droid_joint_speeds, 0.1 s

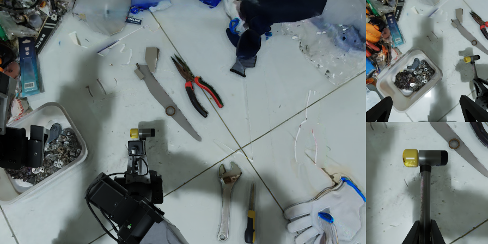R joints 61 99 66 -33 27 46, 253 73 81, 56 9 -82, 16 -99 0, 15. L joints 12 77 98 -83 6 12, 280 273 299, 46 0 -89, -2 -100 -1, 92. Camera 188 -31 887, 24 3 -97, 12 -99 0

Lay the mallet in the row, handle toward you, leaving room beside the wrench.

[-0.02, 0.20, -0.27, 0.49, -0.04, -0.06, 1.00, 0.00, 0.00, 0.00, 0.00, 0.00, 0.00, 0.00]
